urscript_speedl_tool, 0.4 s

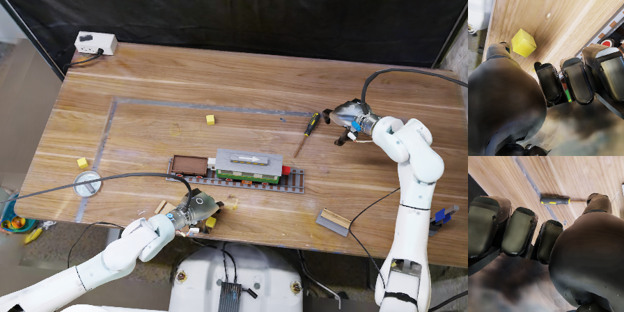R 297 956 541, -20 98 4, 25 9 -96, 58, tips 30 -125 247, 32 -195 248, 32 -137 144, 51 -142 133, 63 -144 118. L -67 1098 317, 10 100 0, 38 -3 92, 45, tips -45 139 236, -46 195 237, -17 148 143, 1 156 132, 19 161 122. Camera 1135, 0 90 44, 100 0 0

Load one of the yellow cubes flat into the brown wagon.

speedl(in_tool([0.000, 0.000, 0.000, 0.00, 0.00, 0.00]), a=5) # right
rq_move(93) # right
set_thumb([0.000, 0.000, 0.000]) # right
set_index([0.000, 0.000, 0.000]) # right
set_middle([0.000, 0.000, 0.000]) # right
set_ring([0.000, 0.000, 0.000]) # right
set_little([0.000, 0.000, 0.000]) # right
speedl(in_tool([0.012, 0.000, 0.023, 0.00, 0.00, 0.00]), a=5) # left
rq_move(138) # left
set_thumb([0.000, 0.000, 0.000]) # left
set_index([0.000, 0.000, 0.000]) # left
set_middle([0.000, 0.000, 0.000]) # left
set_ring([0.000, 0.000, 0.000]) # left
set_little([0.000, 0.000, 0.000]) # left
